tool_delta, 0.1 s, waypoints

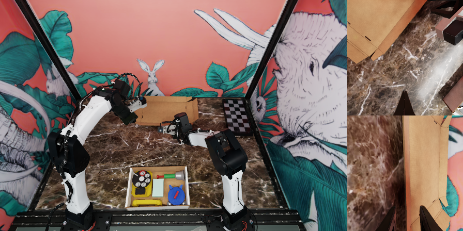R 6 819 595, -31 64 70, 4 -73 68, 30. L -195 694 538, 26 94 21, 63 0 -78, 0. Camera 870, 0 77 64, 100 0 0

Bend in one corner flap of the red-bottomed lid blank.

R497483507503499500499 L500500500501500500500
